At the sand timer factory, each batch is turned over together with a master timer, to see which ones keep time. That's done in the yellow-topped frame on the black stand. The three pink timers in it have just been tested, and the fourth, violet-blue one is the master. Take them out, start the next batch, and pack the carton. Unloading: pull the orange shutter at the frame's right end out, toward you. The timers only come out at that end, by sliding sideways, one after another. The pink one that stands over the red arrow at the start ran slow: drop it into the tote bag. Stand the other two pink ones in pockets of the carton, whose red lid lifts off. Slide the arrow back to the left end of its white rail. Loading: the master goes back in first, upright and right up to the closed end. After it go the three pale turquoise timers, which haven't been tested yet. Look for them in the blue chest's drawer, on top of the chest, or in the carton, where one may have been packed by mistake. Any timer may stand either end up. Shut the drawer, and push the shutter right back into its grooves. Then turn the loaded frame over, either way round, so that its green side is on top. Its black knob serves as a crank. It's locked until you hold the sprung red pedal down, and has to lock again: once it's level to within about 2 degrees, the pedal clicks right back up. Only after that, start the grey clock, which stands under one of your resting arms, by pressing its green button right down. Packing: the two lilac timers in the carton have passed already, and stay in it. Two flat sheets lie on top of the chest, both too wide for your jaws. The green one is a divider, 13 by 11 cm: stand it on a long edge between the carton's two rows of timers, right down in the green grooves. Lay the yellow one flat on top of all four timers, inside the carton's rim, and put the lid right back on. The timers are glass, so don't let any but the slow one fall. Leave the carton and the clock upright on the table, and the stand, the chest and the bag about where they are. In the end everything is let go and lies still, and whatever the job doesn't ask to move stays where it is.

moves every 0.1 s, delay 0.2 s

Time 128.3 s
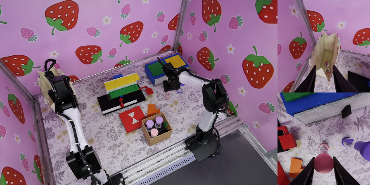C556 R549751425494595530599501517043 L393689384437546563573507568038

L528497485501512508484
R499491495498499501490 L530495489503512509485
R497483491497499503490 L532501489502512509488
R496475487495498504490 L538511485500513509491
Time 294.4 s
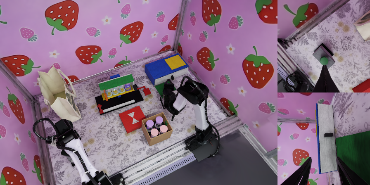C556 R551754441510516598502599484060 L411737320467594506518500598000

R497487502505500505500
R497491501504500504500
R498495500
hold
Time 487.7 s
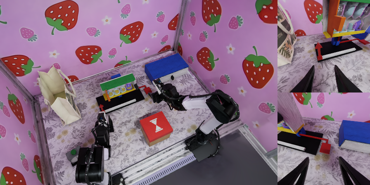C556 R522745418444547568578501563072 L448748373489527596599499512049

hold
L501495499499493501500
L502488498498485501500
L507471500502481502492
L507453502507479502492
L506449506510477501484
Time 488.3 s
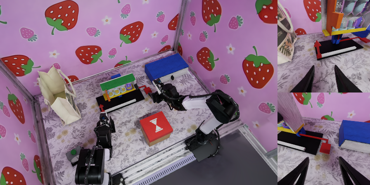C556 R522745418444547568578501563072 L451747372485529594599501515047

L506453508511477500484
L504468514508480500484
L501480517506484500484
L500489517504488500485
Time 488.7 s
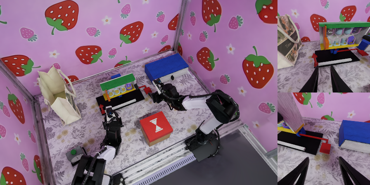C556 R522745418444547568578501563072 L458732376472518594596501528026

L501489514504491499488
L500486513505494498491
L498485513506495497494
L496488512505496498500
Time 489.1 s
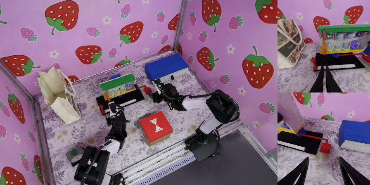C556 R522745418444547568578501563072 L459731381463517591593503537003

L496490511504497498500
L494490511504497498500
L495489511504498498500
L497490511504499498500
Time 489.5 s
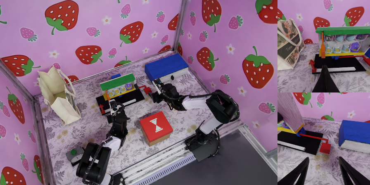C556 R522745418444547568578501563072 L459730384462517591592503538000

L499490509504499498500
L500490507504500498500
L501490505504500498500
L501490505504500498500
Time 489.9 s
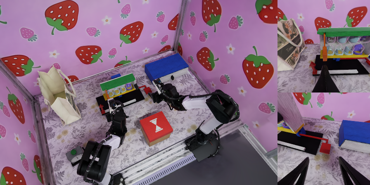C556 R522745418444547568578501563072 L458730385461517590592503540000

L501490505504500498500
L501490504504499498500
L500491504504499498500
L500494502503499499500
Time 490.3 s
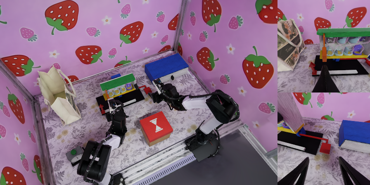C556 R522745418444547568578501563072 L458730386461516591592502539000

L500498501
hold
hold
hold
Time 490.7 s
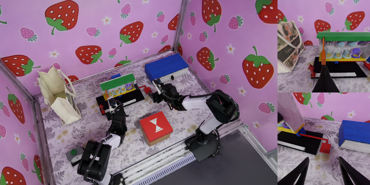C556 R522745418444547568578501563072 L458728387461514591592500539000

hold
L499500503
L498500507500501500500
L496500509
L494500510
L495500510
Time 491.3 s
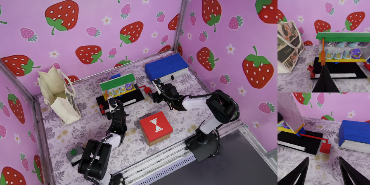C556 R522745418444547568578501563072 L458728388461514591592500540000

L496500511
L498500508499501501500
L499500505
L499499504
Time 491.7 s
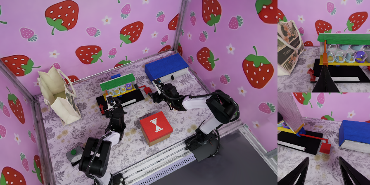C556 R522745418444547568578501563072 L456728391460514591591499541000

L499499504
L499500504
L499500504
L502500497
L504500492
L505500488
L504500487499500500500
L504500485
L503501485
L503504484
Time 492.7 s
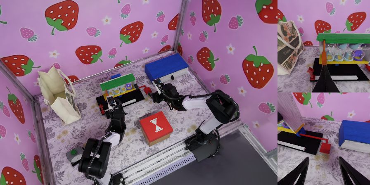C556 R522745418444547568578501563072 L457727389461513591592499540000

L503505485
L503505485
L502505486
L500504488
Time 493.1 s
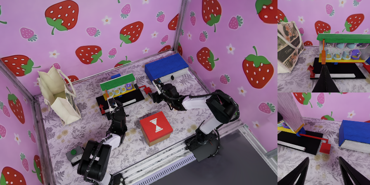C556 R522745418444547568578501563072 L458727387461513591592498540000

L499504491
L499505492
L499506493497500501500
L499506493497500501500
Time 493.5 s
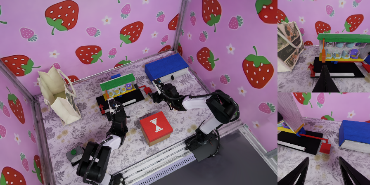C556 R522745418444547568578501563072 L459726385461512591592498540000

L499504494
L500502496
L500501498
hold
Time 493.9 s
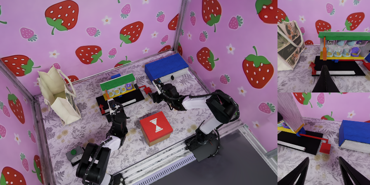C556 R522745418444547568578501563072 L459728384460514591592499540000

hold
hold
hold
hold
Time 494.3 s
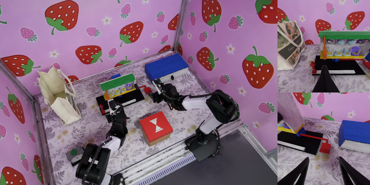C556 R522745418444547568578501563072 L459728383460515591592500540000

L501497493500500500540
L502495488500500500540
L503493485500500500540
L502494489499499501521
L503494487499499501514
L504493484499500500500
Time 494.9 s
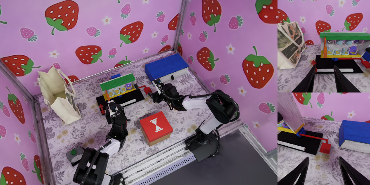C556 R522745418444547568578501563072 L459726380461514591592499540050

L503495487
L501497493
L500503499
L500506500
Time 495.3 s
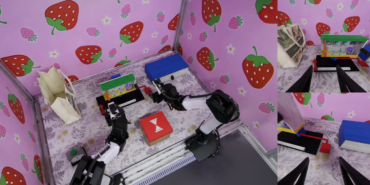C556 R522745418444547568578501563072 L461722376461513591592498539059

L500505501
L500504501
L501503501
L501503501
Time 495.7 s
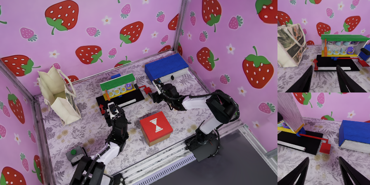C556 R522745418444547568578501563072 L461722375461514591592499540059

L500503501
hold
hold
hold
hold
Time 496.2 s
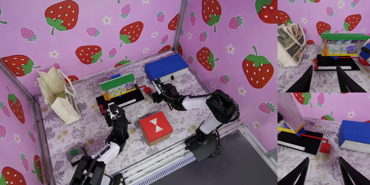C556 R522745418444547568578501563072 L461724376461515591592500540059

hold
hold
hold
hold
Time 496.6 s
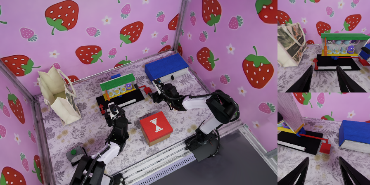C556 R522745418444547568578501563072 L461724376461515591592500540059

hold
hold
hold
hold
